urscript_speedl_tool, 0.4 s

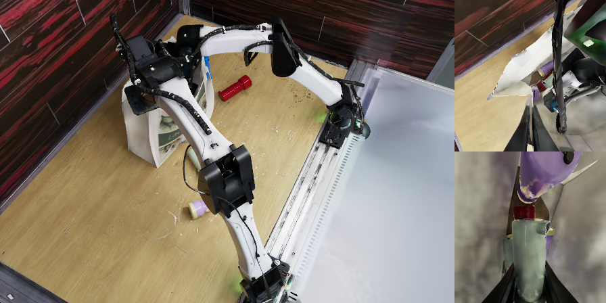R -164 867 729, -25 96 -8, -93 -21 30, 36. L -209 718 617, -31 84 44, 87 7 49, 3. Camera 969, 0 84 54, 100 0 0

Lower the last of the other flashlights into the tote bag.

speedl(in_tool([-0.001, 0.002, 0.000, -0.01, 0.00, 0.00]), a=5) # right
rq_move(255) # right
speedl(in_tool([0.000, 0.000, 0.000, 0.00, 0.00, 0.00]), a=5) # left
rq_move(255) # left
